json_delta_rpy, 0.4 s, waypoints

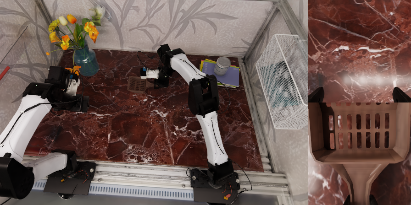R 446 -30 55, 1 37 -93, 100 -1 1, 23. L 233 297 163, 37 -1 -93, 0 -100 1, 90. Camera -162 -43 860, 53 2 -85, 6 -100 2

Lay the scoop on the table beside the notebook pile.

{"right": {"position": {"x": 34.1, "y": -58.4, "z": 7.3}, "rotation": {"roll": -4.9, "pitch": 1.9, "yaw": -30.6}, "grip": 0.06}, "left": {"rotation": {"roll": 0.0, "pitch": 0.1, "yaw": 0.0}, "grip": 0.95}}
